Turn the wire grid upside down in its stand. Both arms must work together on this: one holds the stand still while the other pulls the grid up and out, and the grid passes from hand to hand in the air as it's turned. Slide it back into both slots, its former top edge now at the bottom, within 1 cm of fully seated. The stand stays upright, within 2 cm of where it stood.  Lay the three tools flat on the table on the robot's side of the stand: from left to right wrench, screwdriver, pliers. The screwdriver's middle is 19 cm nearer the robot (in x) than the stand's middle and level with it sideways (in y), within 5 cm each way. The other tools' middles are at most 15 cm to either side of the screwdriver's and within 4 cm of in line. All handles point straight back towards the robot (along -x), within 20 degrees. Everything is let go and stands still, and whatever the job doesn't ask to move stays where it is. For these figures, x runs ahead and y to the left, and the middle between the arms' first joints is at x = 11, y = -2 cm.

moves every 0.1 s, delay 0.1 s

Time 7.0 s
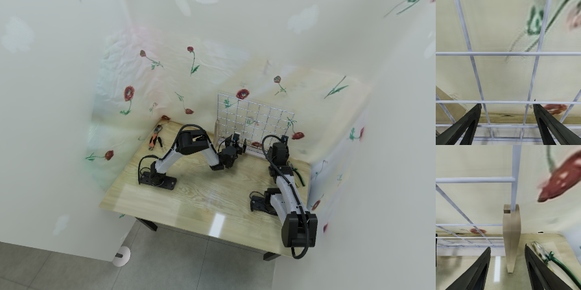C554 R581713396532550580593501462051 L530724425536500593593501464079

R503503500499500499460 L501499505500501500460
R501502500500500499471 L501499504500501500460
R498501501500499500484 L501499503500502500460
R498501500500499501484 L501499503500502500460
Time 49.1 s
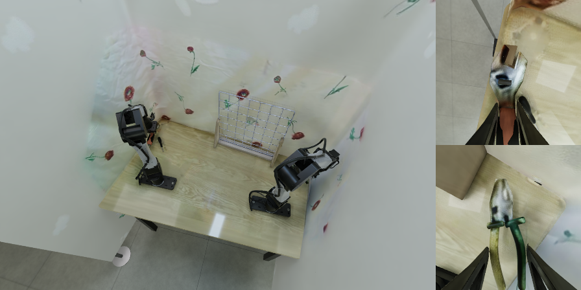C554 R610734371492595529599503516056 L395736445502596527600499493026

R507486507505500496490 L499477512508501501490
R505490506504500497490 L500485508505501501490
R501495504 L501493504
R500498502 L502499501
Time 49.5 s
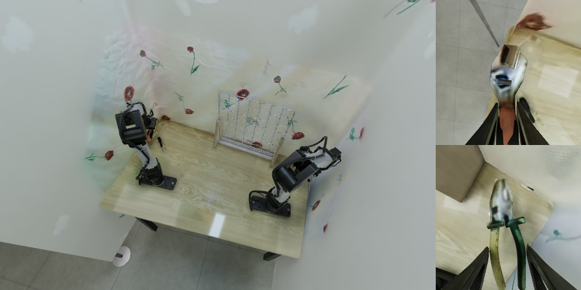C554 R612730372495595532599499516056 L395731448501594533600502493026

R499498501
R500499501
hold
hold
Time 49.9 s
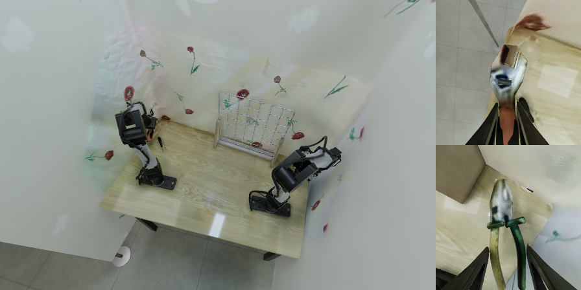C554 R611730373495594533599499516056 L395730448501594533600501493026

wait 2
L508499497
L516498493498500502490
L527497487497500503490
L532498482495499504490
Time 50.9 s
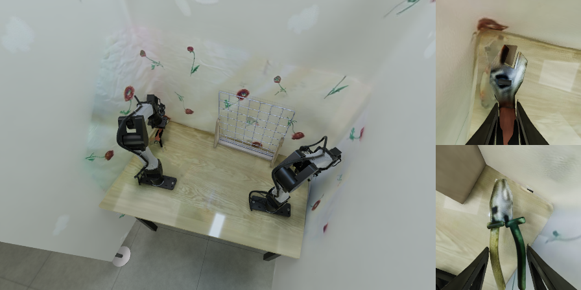C554 R611730373495594533599499516056 L416726443501595530599504484026

L519510477495493504490
L517510477495493504490
L519511474495493505490
L526511470494494504490
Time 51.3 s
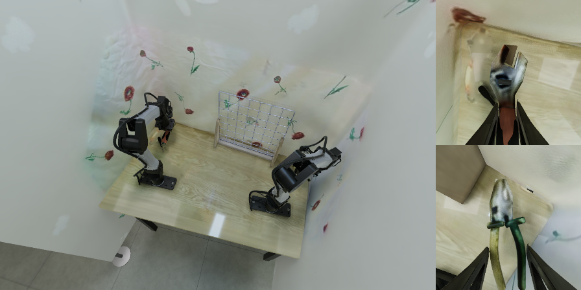C554 R611730373495594533599499516056 L425725439500596528599505484026

L517510475496494504490
L515510476496493504490
L517511473496493505490
L523511470496494504490
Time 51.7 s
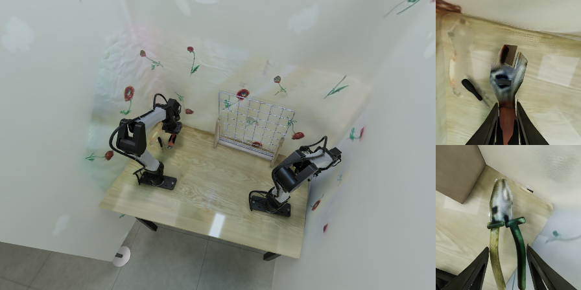C554 R611730373495594533599499516056 L437725431499597525598505482026

L514511476497493504490
L513511477497493504490
L515511475498493505490
L521511471498494505490
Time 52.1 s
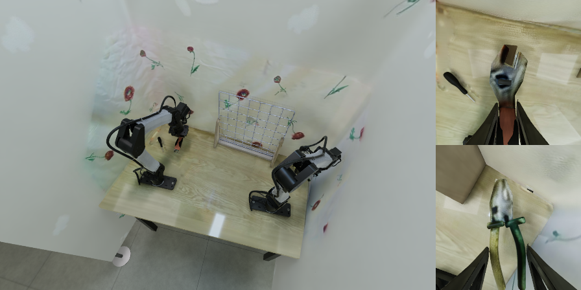C554 R611730373495594533599499516056 L446725425500597524598505482026

L512510478498493505490
L512510480499492505490
L516510480500493505490
L524509477500494505490
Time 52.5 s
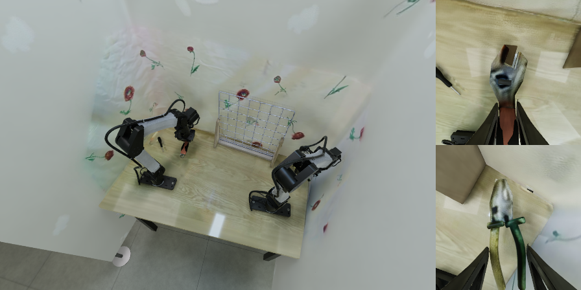C554 R611730373495594533599499516056 L455725418500597523598504481026

L515509485500494505490
L517507488501493504490
L521506488503494504490
L528507484503495503490
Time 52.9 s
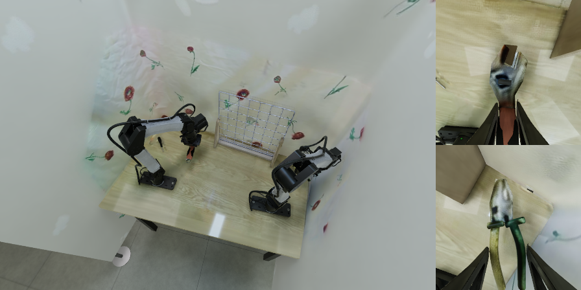C554 R611730373495594533599499516056 L466726409500598522598504480026

L519507489503494504490
L519507491503494503490
L523507490504495503490
L529509486504496503490
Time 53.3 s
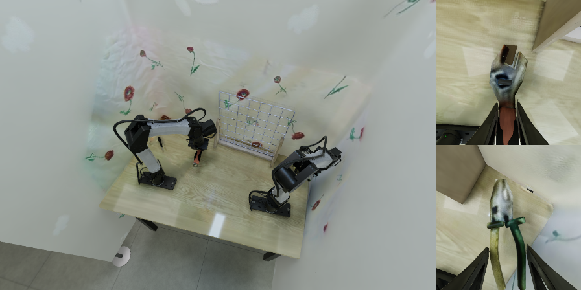C554 R611730373495594533599499516056 L475726404501597523598504480026

L520509491504496504490
R500500499 L520510492505495503490
R499500499 L524510492506496502490
L530511488506497502490
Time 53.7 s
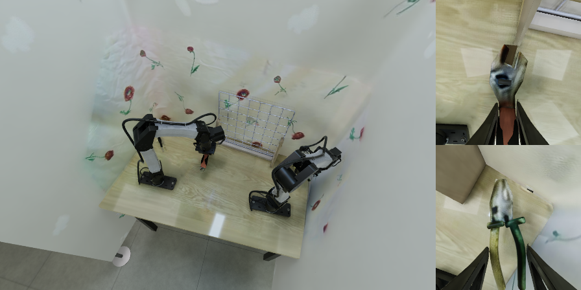C554 R611730373495594533599499516056 L485727397502597524598504479026

L521511493505497503490
R495497496498501499490 L522512494506496502490
R492495492497501499490 L526513494507497501490
R490494490496502497490 L532515490507498501490
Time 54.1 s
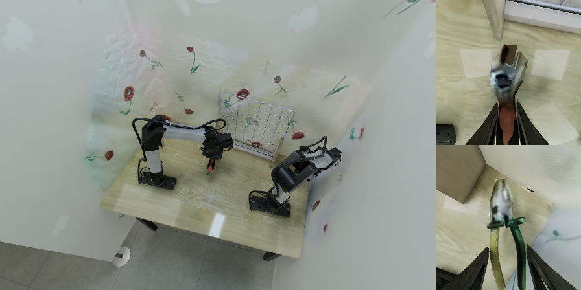C554 R611729372495594532599499516056 L494729392503597526597504477026

R492497492496502498490 L524514495506497501490
R487495488495502497490 L523518496506497501490
R482494482493502497490 L525521496507498500490
R480492481492502496490 L527523494507499500490
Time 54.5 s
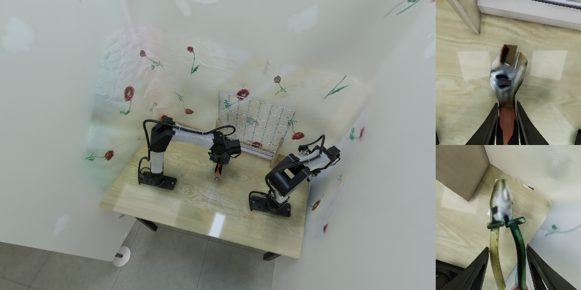C554 R607724369500595530599496514056 L506732386506596528597501475026

R478489479492501495490 L518532497506498501490
R476486478491501495490 L511540502506497502490
R476480479491500494490 L502540506506497503490
R478475483492499493490 L493538507505497505490
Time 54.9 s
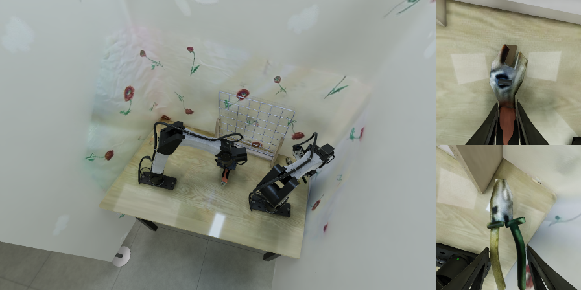C554 R599719364502597524599494516056 L514739383510595530597498474026

R481471490495498491490 L487530507505497506490
R481471493496498491490 L484525508505497507490
R489483495497501493490 L485521508505497507490
R489491500498504495490 L486520507505497506490
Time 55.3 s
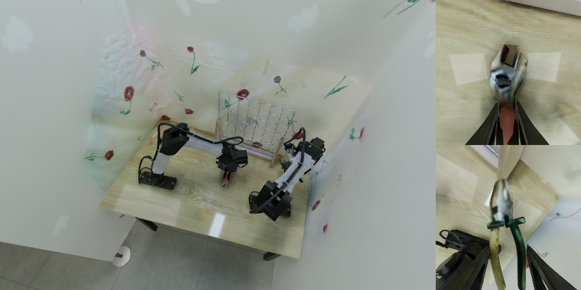C554 R588708360507598521597488523056 L515743383510595530597498475026

R486495503497505496490 L486519507504497506490
R484495504498506497490 L486519507504498506490
R489498505499509497490 L485519507504498506525
R494502505500510497490 L487516506504498506525
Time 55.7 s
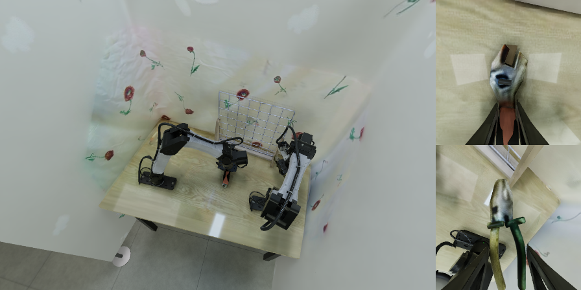C554 R582707362507598520596488525056 L514745383508595531597500475027

R497504504499510497490 L492509505503498503521
R499505503499509497490 L495506503
R500507503499508497490 L496505501
R500508503499507497490 L498503500
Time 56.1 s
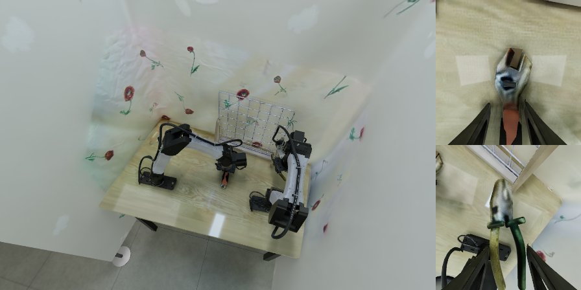C554 R578707364508597521597488519056 L512747385505594535597503477050

R500509503499506497490 L498503499
R499511502498506497490 L498503499
R502511500497505497490 L498503499
R504511498496504497490 L498503499
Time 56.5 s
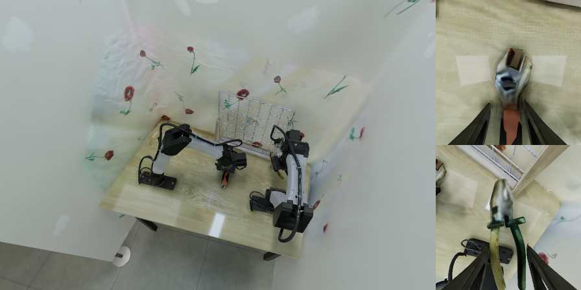C554 R575707366508597523598488515056 L512747385505594535597503477050

R506510497496503496490 L498503499
R506510497496502496490 L498503499
R506510497496502496490 L498503499
R506510497496502496490 L498503499
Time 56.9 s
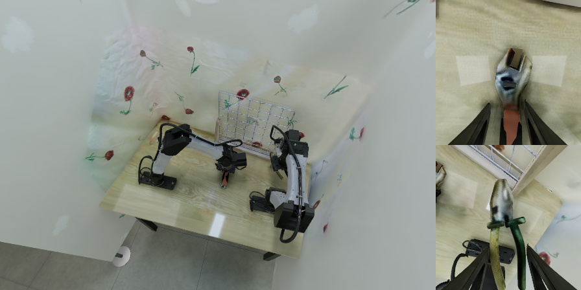C554 R576707365509597523598488514056 L512747385505593535597503477050

R505508498497501497490 L498503499
R504505499 L498503499
R502503500 L498503499
L498503499
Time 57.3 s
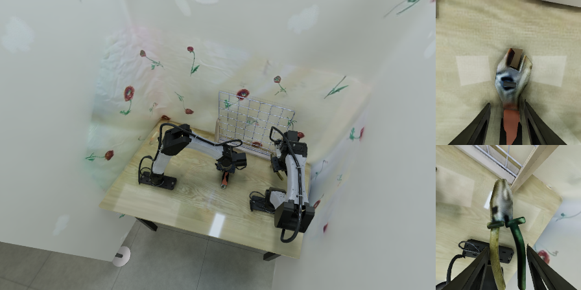C554 R577709365512597521598485513056 L512747385505593535597503477050

L498503499
R489509505502504501490 L498499499
R478518511503508502490 L498495499
R472525511504513504490 L498480500
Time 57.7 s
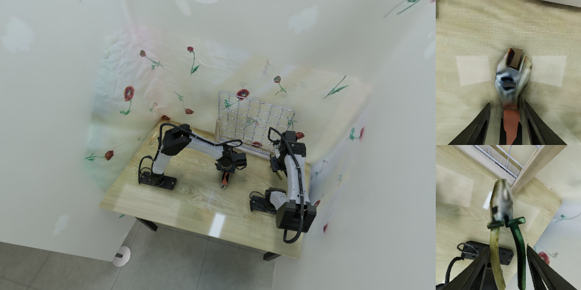C554 R573712367512597522598485515056 L512747385505593535597503477050

R473526508504518504490 L499465500
R484518504503517503490 L503465500
R486517502503518503490 L503459507497498495500
R484520503505517503490 L495453513496496494500
